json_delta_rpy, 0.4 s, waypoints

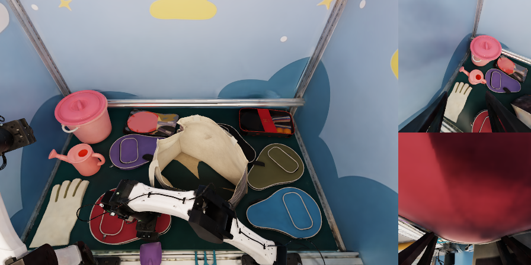R 142 82 63, 7 -27 -96, 99 -11 11, 94. L 274 450 392, 68 34 -65, 46 -89 2, 67. Camera -120 -51 879, 63 -2 -77, -2 -100 1

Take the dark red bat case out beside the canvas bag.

{"right": {"position": {"x": 5.9, "y": -8.1, "z": -30.0}, "rotation": {"roll": -2.5, "pitch": 0.8, "yaw": -0.4}, "grip": 0.62}, "left": {"position": {"x": 1.1, "y": 1.1, "z": 3.8}, "rotation": {"roll": 0.8, "pitch": -0.9, "yaw": 0.4}, "grip": 0.70}}
